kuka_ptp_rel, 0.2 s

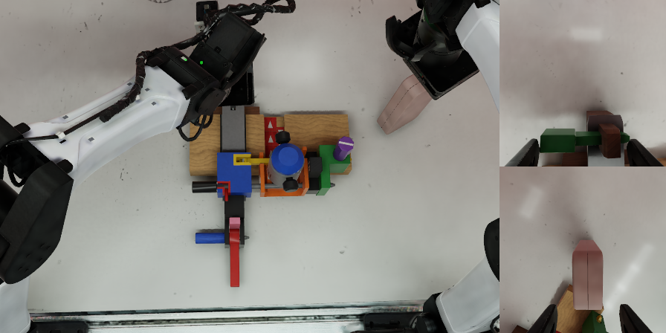R joints 11 103 100 -83 14 70, 346 -279 193, 13 -23 -97, -87 -50 0, 54. L joints -42 118 87 -32 -16 -39, 398 10 68, 50 -9 -86, -1 -100 10, 71. Camera 0 0 854, 31 -5 -95, -3 -100 4

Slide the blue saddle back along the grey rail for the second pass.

R: PTP_REL {A1 0.00, A2 0.00, A3 -0.07, A4 0.00, A5 0.00, A6 0.00}
R: GRIP(53.0)
L: PTP_REL {A1 0.01, A2 0.01, A3 -0.13, A4 0.02, A5 -0.10, A6 -0.06}
L: GRIP(62.7)
